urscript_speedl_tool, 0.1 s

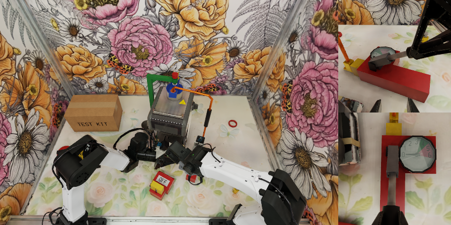R 104 766 346, 18 88 44, 93 0 -37, 17. L 21 788 385, 97 26 -2, -2 0 -100, 30. Camera 883, 0 77 64, 100 1 0

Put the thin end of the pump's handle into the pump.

speedl(in_tool([0.015, -0.003, 0.022, 0.00, 0.00, 0.00]), a=5) # right
rq_move(255) # right
speedl(in_tool([0.000, 0.000, 0.000, 0.00, 0.00, 0.00]), a=5) # left
rq_move(175) # left
